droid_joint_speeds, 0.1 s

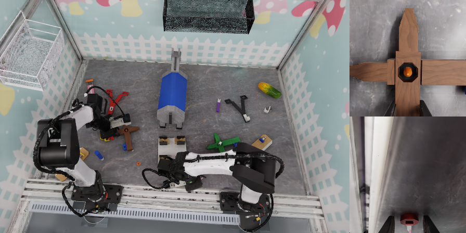R joints 76 100 55 -59 9 -30, 76 -96 16, 9 -27 -96, 95 31 0, 32. L joints 6 93 48 -40 21 77, 275 271 21, 12 -35 -93, -95 -32 0, 23. Camera -145 -12 944, 49 2 -87, 6 -100 1

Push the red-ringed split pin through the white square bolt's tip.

[0.00, 0.00, -0.01, 0.00, 0.01, 0.00, 1.00, 0.00, 0.00, 0.00, 0.00, 0.00, 0.00, 1.00]
